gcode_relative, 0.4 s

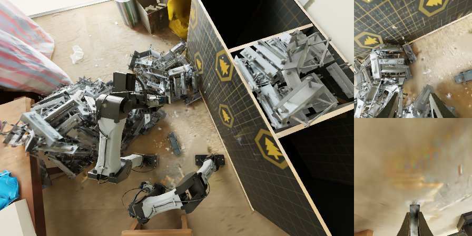R -157 83 55, 7 -29 -95, 94 -29 16, 11. L 287 73 365, 30 -64 -70, -93 -5 -35, 42. Camera 68 6 887, 26 -2 -97, -1 -100 1

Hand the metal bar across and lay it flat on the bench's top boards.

T1 G91 G1 X44.7 Y-50.6 Z32.3 A-2.7 B-3.9 C-10.7 S0.0
T2 G91 G1 X-52.3 Y-26.9 Z-25.0 A3.0 B5.8 C-1.9 S42.3
